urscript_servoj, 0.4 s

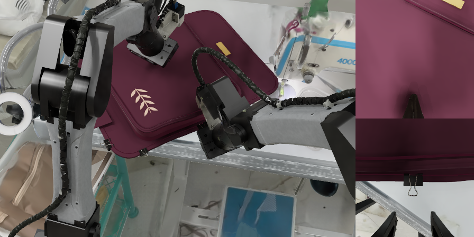R joints 46 107 59 -15 5 10, 299 37 20, 39 26 -88, 57 -82 1, 46. L joints -5 116 87 -38 7 18, 470 186 76, 39 -16 -91, -41 -91 -2, 0. Camera -211 28 821, 57 10 -82, 17 -99 0
servoj([0.8047, 1.8599, 1.0210, -0.2545, 0.0931, 0.1692]) # right
rq_move(130) # right
servoj([-0.0946, 2.0180, 1.5155, -0.6585, 0.1225, 0.3140]) # left
rq_move(255) # left

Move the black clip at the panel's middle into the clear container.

servoj([0.7864, 1.9934, 1.1612, -0.2292, 0.0897, 0.1574]) # right
rq_move(129) # right
servoj([-0.1029, 2.0287, 1.4987, -0.6745, 0.1254, 0.3134]) # left
